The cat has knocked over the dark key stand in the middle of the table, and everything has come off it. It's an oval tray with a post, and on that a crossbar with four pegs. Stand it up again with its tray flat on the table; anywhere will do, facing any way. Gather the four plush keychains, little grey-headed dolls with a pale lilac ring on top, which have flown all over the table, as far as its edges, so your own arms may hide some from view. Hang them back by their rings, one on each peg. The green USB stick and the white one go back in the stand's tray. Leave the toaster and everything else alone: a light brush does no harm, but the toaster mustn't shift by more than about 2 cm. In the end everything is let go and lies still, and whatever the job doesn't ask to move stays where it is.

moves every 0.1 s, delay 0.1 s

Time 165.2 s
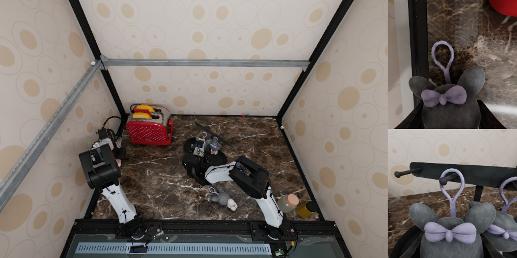C550 R515691388528510596596500472059 L389718384486594532599515501061

R502501509 L500500500500500500486
R502502509 L500500501500500500486
R501502508 L500500501501500500493
R500501506 L500500501501500500493
R498501504 L500500501500500500493
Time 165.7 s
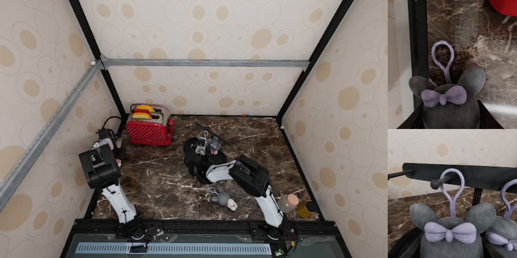C550 R517691391528509596596501472059 L389718384486594532599515501058

R497501503
R497501502
R497500502
R497500502
R497500502
R497500502
R497500503
R497500502
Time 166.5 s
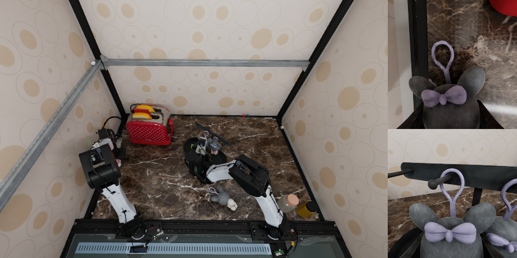C550 R517692391528509596596501472059 L389718384486594532599515501058

R497500502
R497500501
R497500501
R498499501
R498499501
R497499501
R498500501
R498499501
R498499501
R498499501
R498500501500498500517
R498500501500498500517
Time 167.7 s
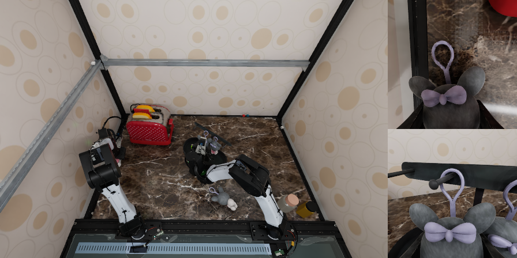C550 R517692391527510596596502473061 L389718384486594532599515501058

R498500501500499500512
R498499500
hold
R498499500
hold
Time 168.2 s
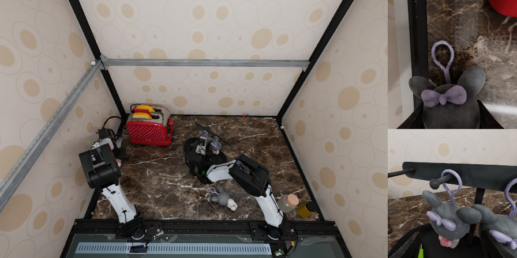C550 R517692392526510596596501473074 L389718384486594532599515501058

hold
hold
hold
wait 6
R495495487 L500489494
R491490473501501501500 L500478489
